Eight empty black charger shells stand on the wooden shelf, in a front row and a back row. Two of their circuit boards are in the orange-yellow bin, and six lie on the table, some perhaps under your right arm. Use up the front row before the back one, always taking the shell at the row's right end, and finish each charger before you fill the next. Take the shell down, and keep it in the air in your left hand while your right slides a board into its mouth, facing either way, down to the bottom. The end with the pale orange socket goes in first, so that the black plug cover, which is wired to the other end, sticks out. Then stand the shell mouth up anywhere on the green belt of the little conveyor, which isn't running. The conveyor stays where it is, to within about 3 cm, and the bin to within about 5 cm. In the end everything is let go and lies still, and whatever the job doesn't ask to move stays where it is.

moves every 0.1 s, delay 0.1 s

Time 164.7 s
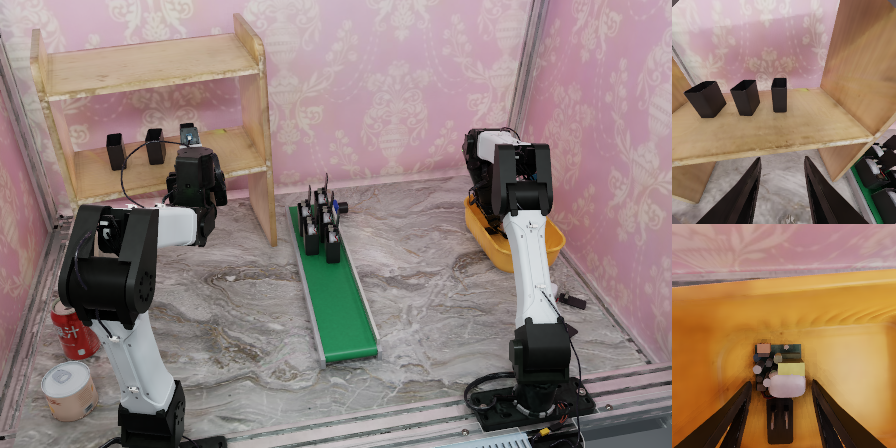C535 R600713546541591505516498401064 L433651510476519595597501525045

L498494531501505500500
L502499527500505500500
L503498524500505500500
L504494521501504500500
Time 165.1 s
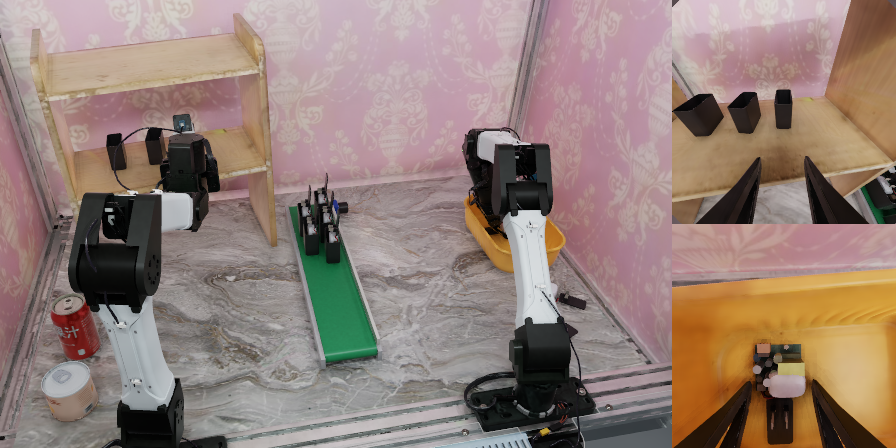C535 R600713546541591505516498401064 L430652518477520595597501523045

L504493519502504500500
L504494517502504500500
L503496516502503500500
L503496516502503500500
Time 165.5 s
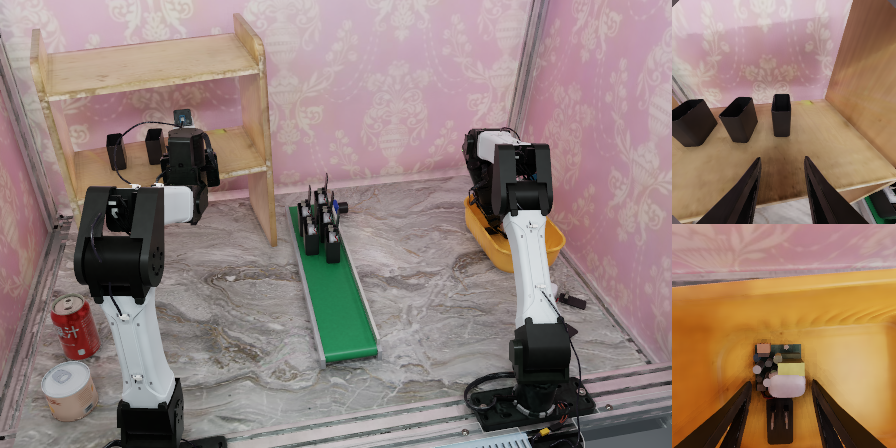C535 R600713546541591505516498401064 L429652522477520595597501523045

L504495516502503500500
L504494515502503500500
L503493515502503500500
L504494512502503500500
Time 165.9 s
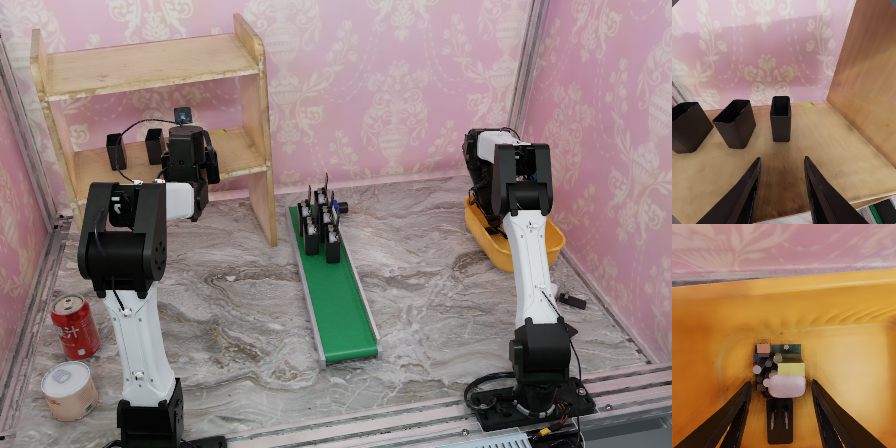C535 R600713546541591505516498401064 L429651524478520595597501523045

L504496510502503500500
L505497508501503500500
L505496507501503500500
L505496507502503500500
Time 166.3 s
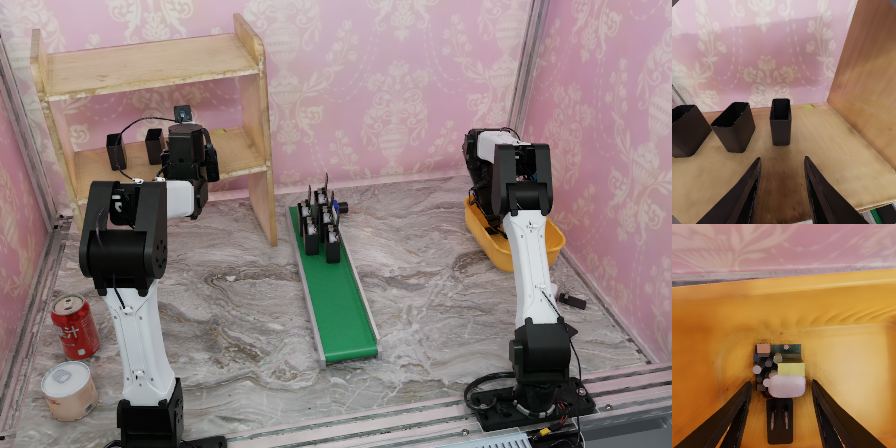C535 R600713546541591505516498401064 L429651525478520595597501523045

L505496507502503500500
L504496506
L503496504
L502494502
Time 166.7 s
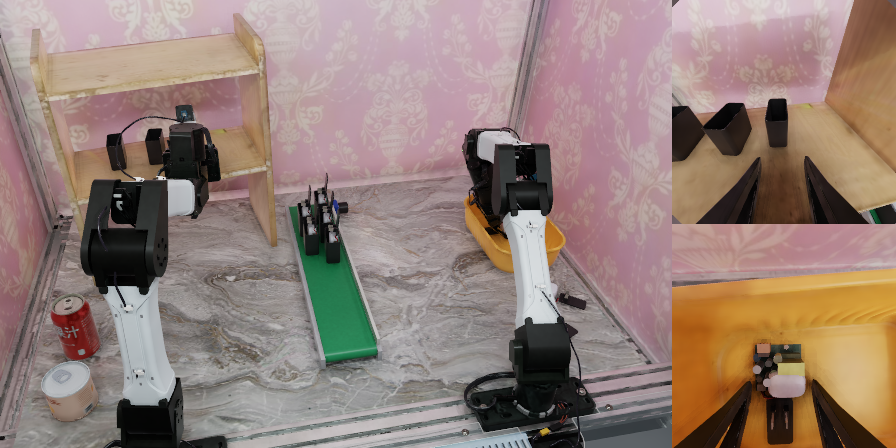C535 R600713546541591505516498401064 L430651527480520596598501521045

L501495501
L500497501
hold
hold
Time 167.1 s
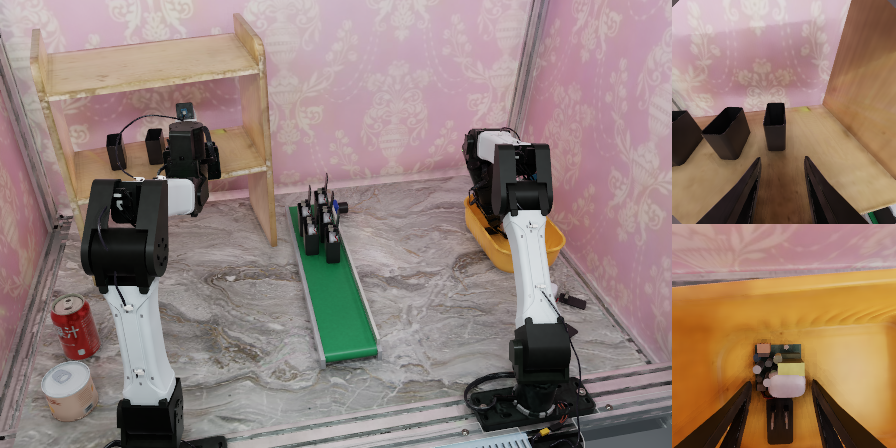C535 R600713546541591505516498401064 L430650527480518596598500520045

hold
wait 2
R500500500500500500494 L495501506499499500510
R500500500500500500494 L491500513499498500510
R500500501500500500488 L489501517499498500506
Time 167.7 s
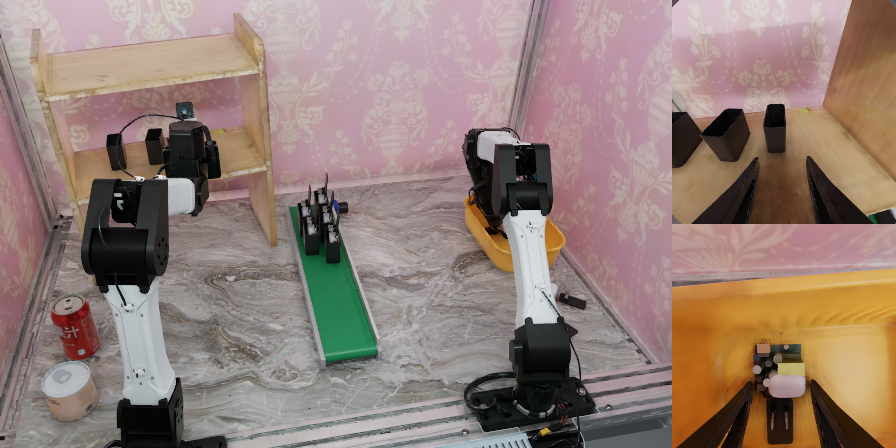C535 R600713546541591505516498401056 L429649530479517596598500521055

R500500501500500500488 L490504516
R500500501500500500488 L494507512
R500500500500500500488 L496507510
R500500500500500500494 L498506508
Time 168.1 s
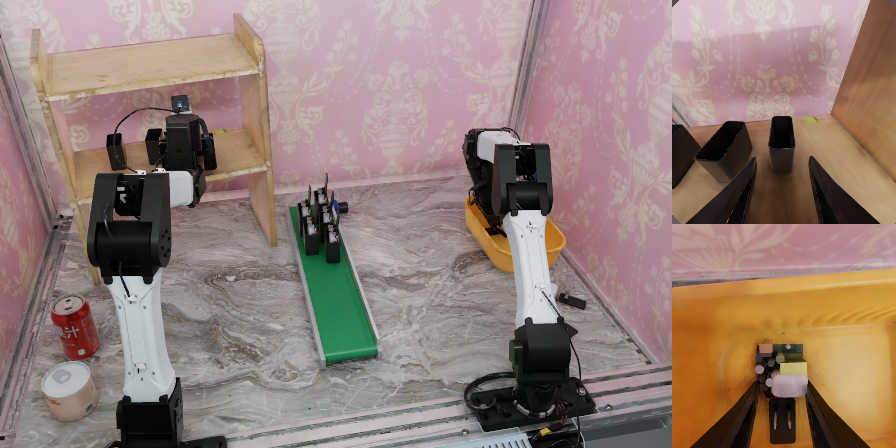C535 R600713546541591505516499401049 L426649534478516596598500522055

R500500500500500500494 L498505508
R500500500500500500494 L498506507
R500500500500500500504 L498506507
L498507507
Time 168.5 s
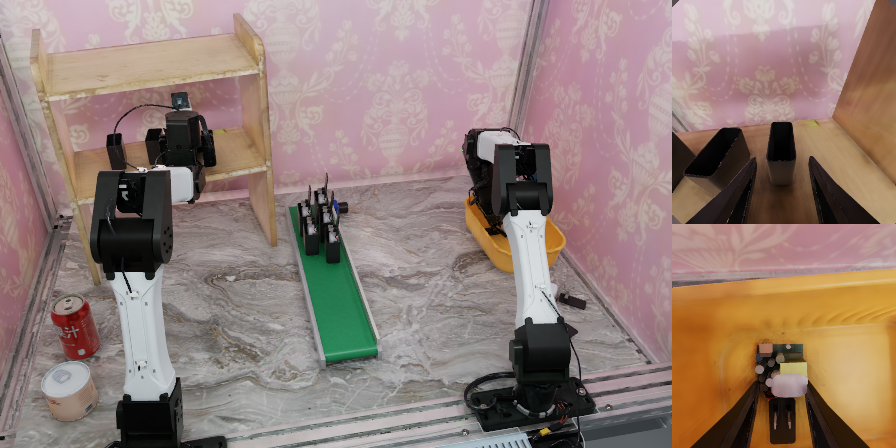C535 R600713546541591505516499401049 L426649537478516596598500522055

L498507508
R500485498 L498507505
R499471496 L499507502
R499462494 L500507499
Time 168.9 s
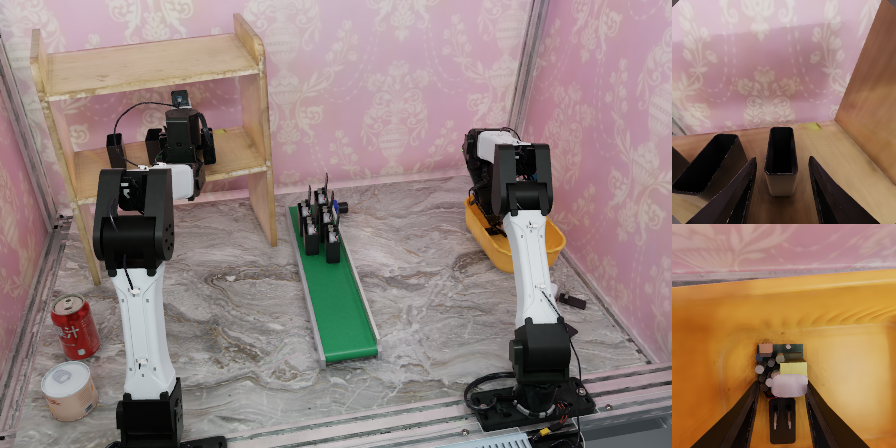C535 R600712545541591504516497401049 L425649539478516596598500522055

R499464496 L500506499
R499463496 L500506499
R499464496 L500505499
R499465497 L500503499
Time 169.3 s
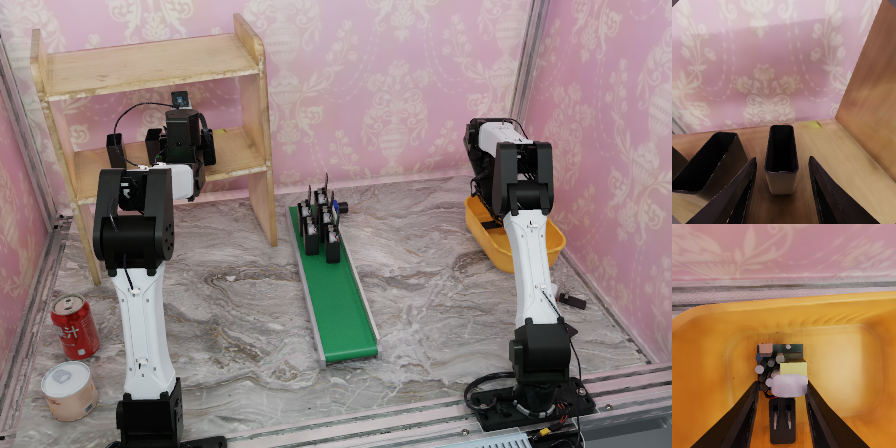C535 R600705544541591503516496401049 L425650539478518596598500522055

R498467497 L500502500
R499470497
R499472498503500500500
R499474497
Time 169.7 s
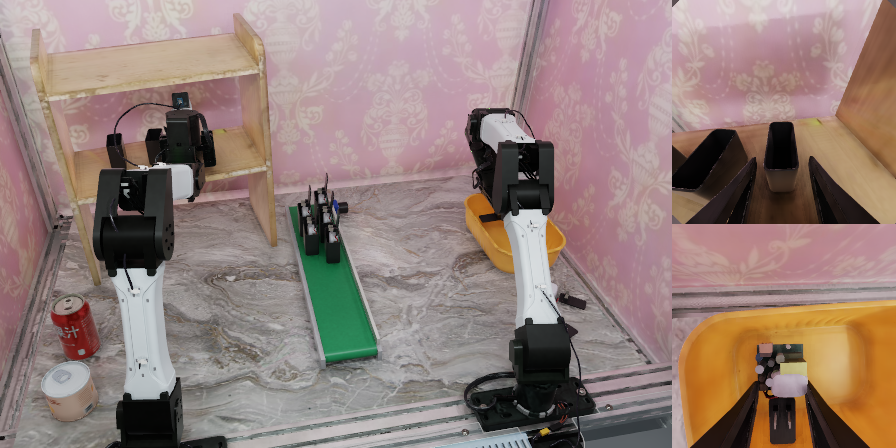C535 R600700543541591503516496401049 L425651539479519596598501522055

R498474498503500500500
R498473499504500500500
R499474500504500500500
R499478500504500500500
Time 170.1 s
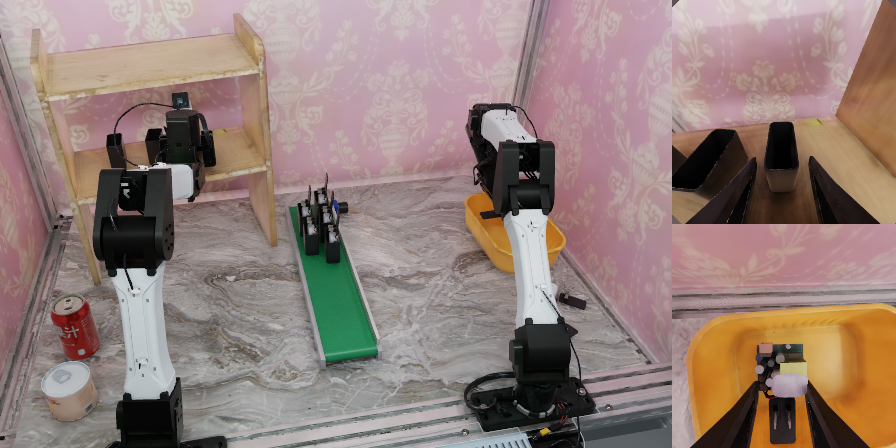C535 R600697542541591502516495401049 L425651539479519596598500522055

R499481501504500500500
R499483501504500500500
R499484501504500500500
R499484501504500500500
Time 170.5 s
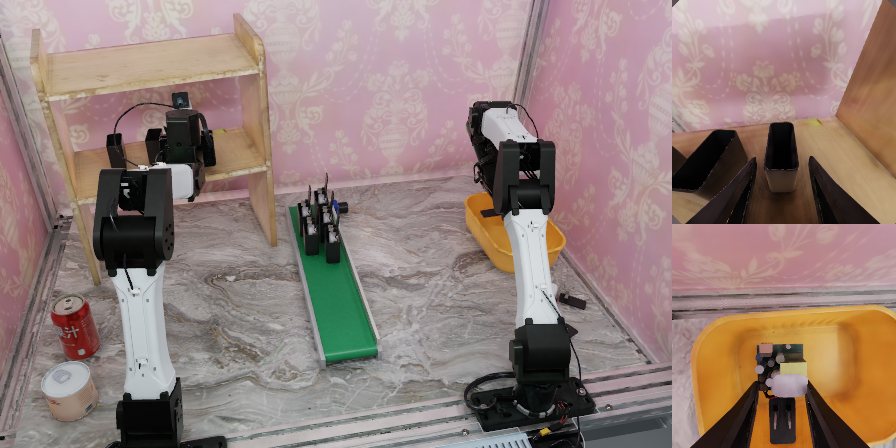C535 R600696542541591503516496401049 L425651539479519596598500522055

R499485501503500500500
R499491501
R500497501
R500502499
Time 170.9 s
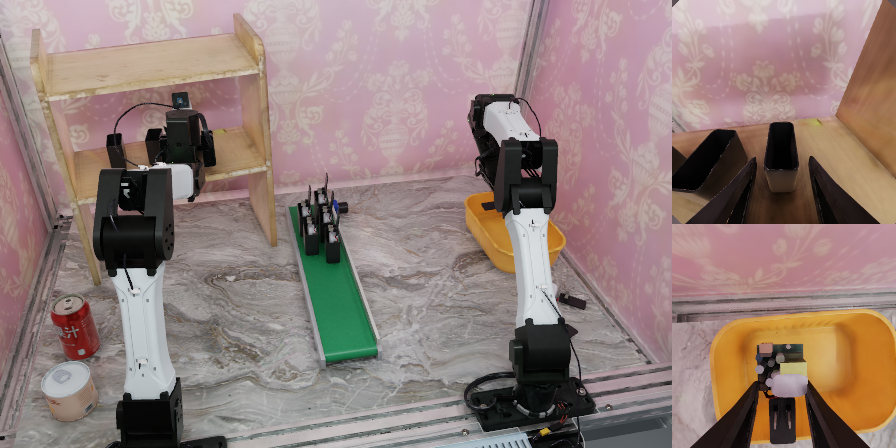C535 R600692543541591506516499401049 L425651539479519596598500522055

R500503499
R500503500
R500503500
R500503500
R500503500
R500503500
R500503500
R500503500
R500503500
R500503500
R500503500
R500502500
R500502500
R500502500
R500502500
R500502500
R490500493499492501500 L500500500500499500494
R480498485498484502500 L500500500500499500494
R470493480498477504500 L500500500500499500488
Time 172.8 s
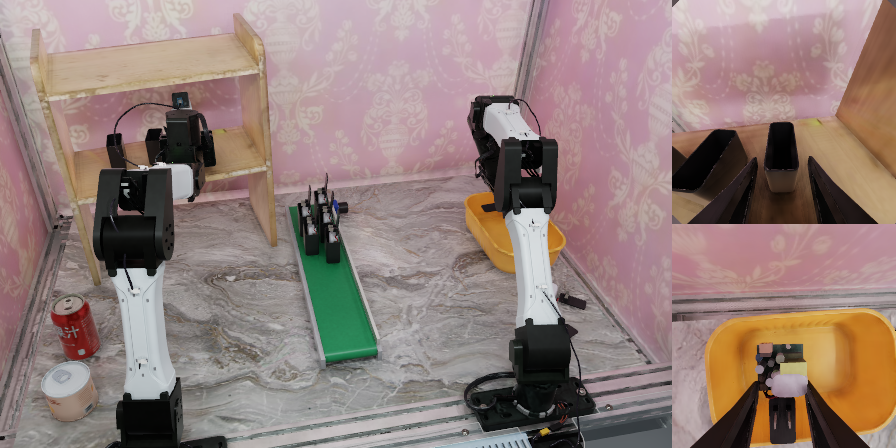C535 R600696538541591501519492402049 L425651539479519596598501522050

R463479486503473506500 L500499500500500500488
R461474491505471507500 L501499500500500500488
R462478490503470508500 L501500500500500500488
R462484488501470508500 L501500499500500500488
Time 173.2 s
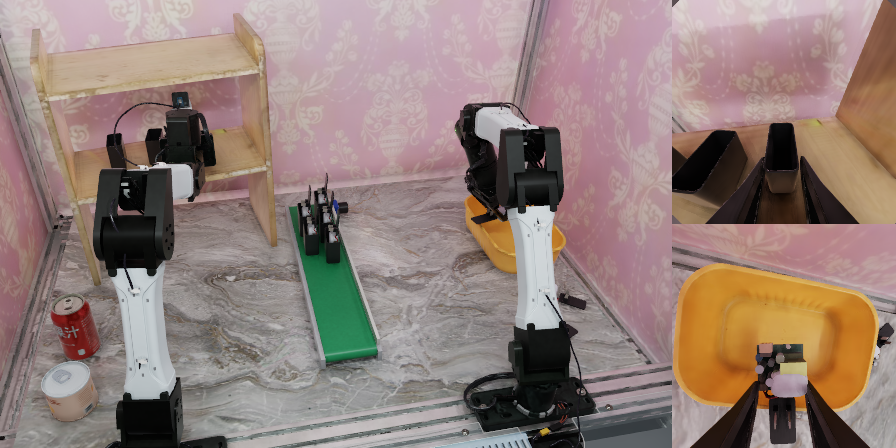C535 R589691531536593509544492411049 L425650539479519596598500522032

R462488485500470508500 L501501499500500500488
R461488483500470508500 L501501499500500500488
R460486483500470508500 L500501499500500500494
R460484484500470509500 L500501499500500500494
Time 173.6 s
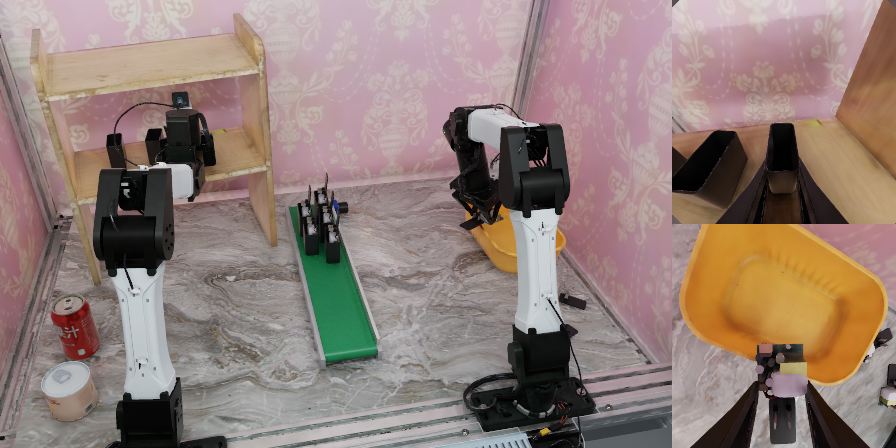C535 R579690523528595513567490427049 L425650539479519596598500522028

R461485483500470509500 L500501499500500500494
R461487481499469509500 L503497487500500500504
R461488479499469508500 L506492475
R460487479499469509500 L507492462
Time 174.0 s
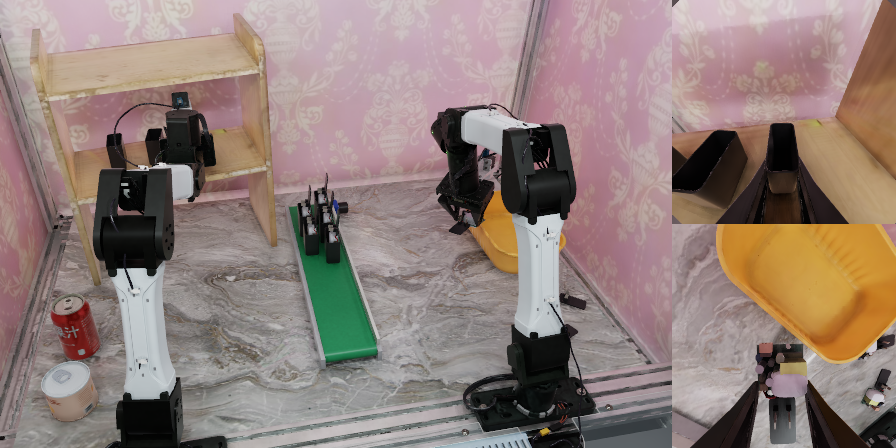C535 R569687516518597516585492448049 L425650537478518596598500522028

R459487479499470509500 L508492454
R460487479498470509500 L510492452
R460488477498470509500 L510491453
R461489475497469509500 L508490454
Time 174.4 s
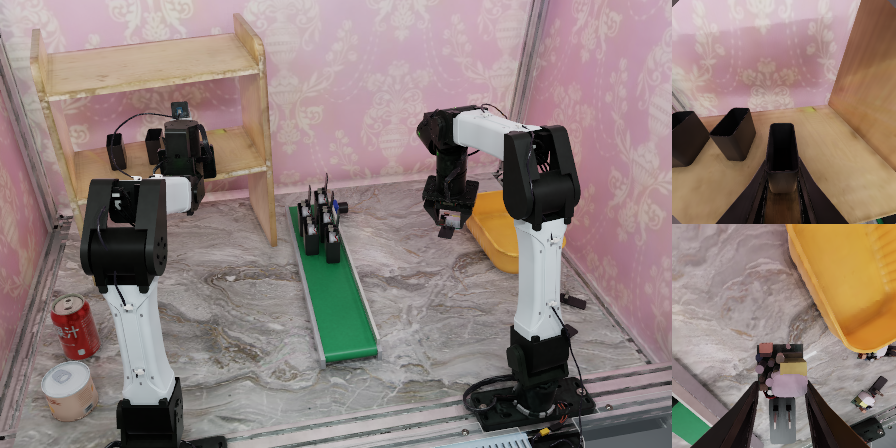C535 R559685511508598517597496474049 L429650524479520596598501521028

R461489473497469509500 L508490454
R461488473497470509500 L509492456502502503500
R461488472496470509500 L511495457503505507500
R461488471496470509500 L515500462503509513500
